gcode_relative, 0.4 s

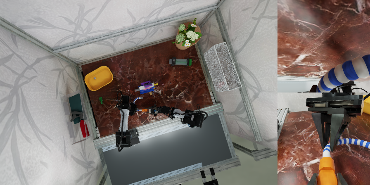R 179 77 87, 23 93 -29, 97 -24 -1, 25. L 207 161 63, -25 -45 -86, 74 -66 13, 15. Camera 285 116 1378, 5 -1 -100, -27 -96 0

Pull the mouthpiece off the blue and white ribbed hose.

T1 G91 G1 X1.0 Y-8.8 Z7.8 A-0.5 B0.2 C0.9 S14.2
T2 G91 G1 X-0.1 Y-0.7 Z0.4 A-0.4 B0.1 C-0.2 S0.0
